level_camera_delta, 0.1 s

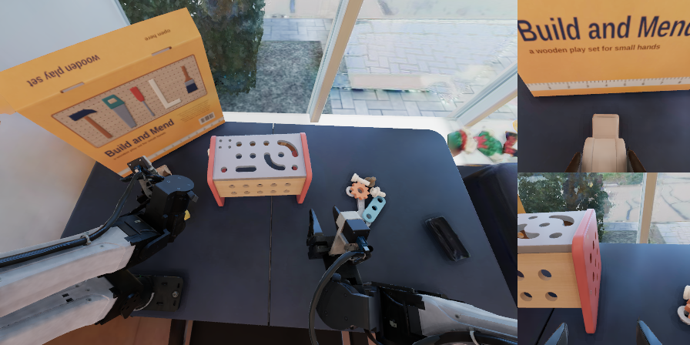R 139 436 107, -8 17 98, 100 6 7, 49. L -285 478 219, -49 39 78, 85 0 53, 30. Camera 559, -2 90 44, 100 2 0

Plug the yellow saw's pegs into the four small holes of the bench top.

R502505492498491493501 L500500500500500500470
